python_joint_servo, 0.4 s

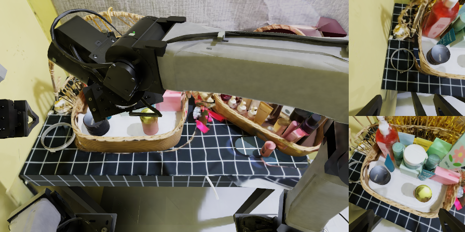R joints 69 98 92 -53 29 37, 229 112 215, 61 23 -76, 38 -93 2, 92. L joints 45 45 55 -69 23 34, 173 337 202, 59 5 -80, 9 -100 0, 73. Camera -90 0 551, 62 1 -78, 1 -100 0
right.servo_j([1.196, 1.711, 1.607, -0.925, 0.511, 0.654])
right.gripper.move(0.092)
left.servo_j([0.788, 0.793, 0.961, -1.209, 0.403, 0.592])
left.gripper.move(0.073)

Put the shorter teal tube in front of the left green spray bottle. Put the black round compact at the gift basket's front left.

finish()
